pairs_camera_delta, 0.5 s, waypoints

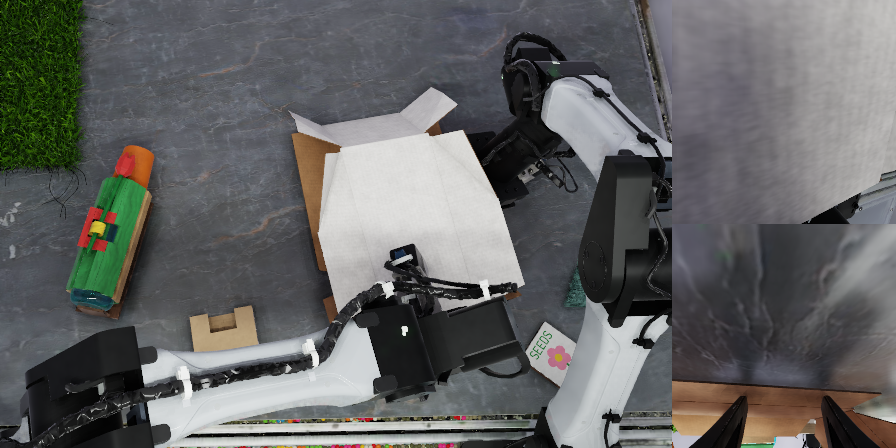R 169 -36 917, -46 47 75, 40 87 -30, 59. L 128 142 779, 32 9 94, 91 -31 -27, 0. Camera 850, 5 -36 -93

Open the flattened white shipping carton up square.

R: position x=+0 y=+6 z=+11 rotation rx=-0.2 ry=+0.5 rz=-1.2 grip=+1 | L: position x=-14 y=-50 z=-18 rotation rx=+0.0 ry=-0.6 rz=+0.0
